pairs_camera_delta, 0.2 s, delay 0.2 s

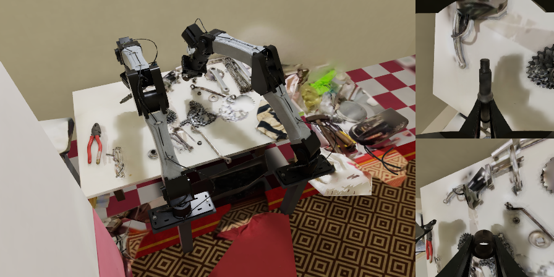R -88 -266 1212, -43 34 84, 90 7 43, 33. L -295 -192 1183, -14 42 90, 69 69 -22, 15. Camera 856, 0 -66 -75

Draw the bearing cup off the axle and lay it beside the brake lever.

R: position x=-6 y=+34 z=+54 rotation rx=+2.0 ry=+2.8 rz=-7.2 grip=-33 | L: position x=-29 y=+30 z=+32 rotation rx=-6.8 ry=-3.1 rz=+1.3 grip=-15
